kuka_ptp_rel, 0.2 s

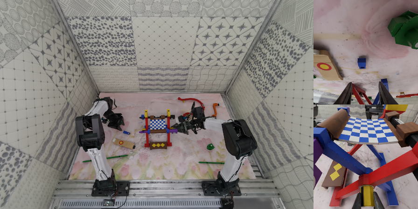R joints 15 106 58 -11 -66 -60, 323 -57 98, -4 94 -34, 100 6 5, 18. L joints 7 116 89 -70 21 -66, 354 294 67, -7 -38 -92, 96 -27 3, 41. Camera -118 57 881, 64 -1 -77, 0 -100 0

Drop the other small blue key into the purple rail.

R: GRIP(0.0)
L: PTP_REL {A1 -0.08, A2 -0.16, A3 -0.15, A4 0.28, A5 -0.19, A6 -0.09}
L: GRIP(42.1)
